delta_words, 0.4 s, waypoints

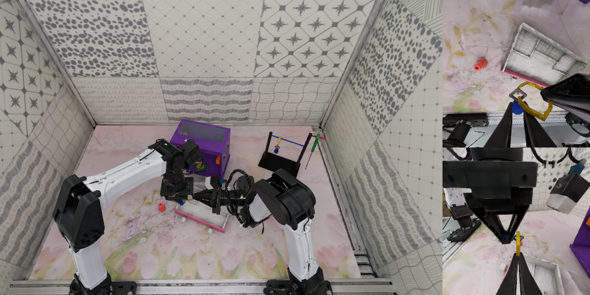R -83 767 398, -100 2 5, 5 6 100, 4. L -133 753 379, 4 100 -6, 100 -4 4, 17. Camera 884, 0 78 63, 100 -1 0

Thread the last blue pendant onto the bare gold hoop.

R up 8 away 2 tipaway 2 tipleft 1 close 4 L right 0 close 5
